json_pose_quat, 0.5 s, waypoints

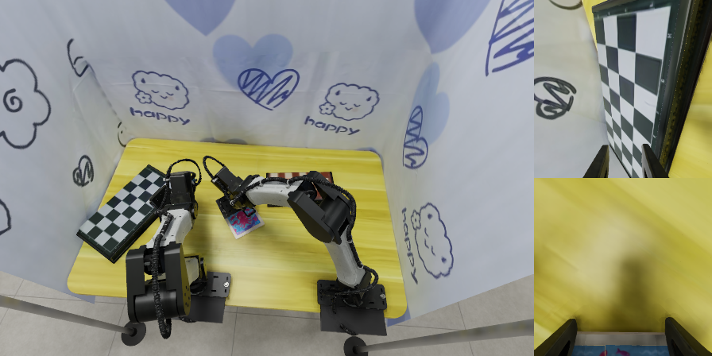R 275 154 15, 34 25 -91, 58 -82 -1, 75. L 222 394 95, 35 76 -54, -28 -47 -84, 27. Camera -185 24 889, 55 2 -83, 7 -100 2
{"right": {"position": [0.275, 0.154, 0.015], "rotation": [0.070, -0.932, -0.294, -0.202], "gripper": 0.075}, "left": {"position": [0.222, 0.394, 0.095], "rotation": [0.471, -0.852, 0.214, -0.087], "gripper": 0.027}}

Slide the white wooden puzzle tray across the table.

{"right": {"position": [0.225, 0.121, 0.011], "rotation": [0.102, -0.856, -0.478, -0.170], "gripper": 0.074}, "left": {"gripper": 0.028}}
